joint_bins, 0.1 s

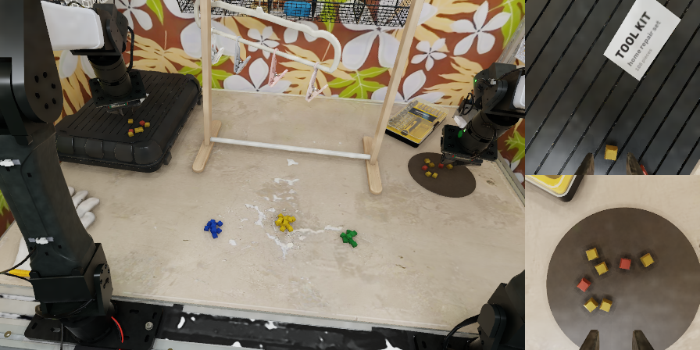R joints -7 103 71 -35 1 3, 409 -361 64, 37 -7 -93, -18 -98 0, 24. L joints 10 104 83 -43 -7 -17, 430 401 121, 39 20 -90, 48 -88 1, 24. Camera -162 38 539, 70 4 -71, 9 -100 3

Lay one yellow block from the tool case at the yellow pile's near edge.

128 128 128 128 128 128 67 128 128 127 129 128 128 69
